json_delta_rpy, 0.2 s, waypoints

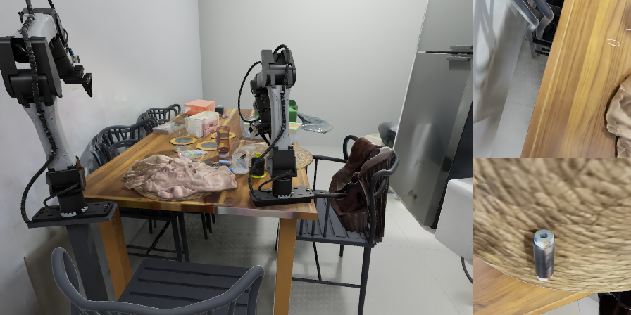R 286 -361 94, -28 -21 -94, 56 -83 2, 36. L 271 347 314, 46 -1 -89, 0 -100 2, 93. Camera -727 -57 451, 92 -14 -37, -15 -99 0

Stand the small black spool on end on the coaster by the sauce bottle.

{"right": {"position": {"x": -10.7, "y": -3.5, "z": 0.8}, "rotation": {"roll": 0.0, "pitch": 3.0, "yaw": -0.4}, "grip": 0.38}, "left": {"position": {"x": -0.1, "y": 0.0, "z": 0.1}}}
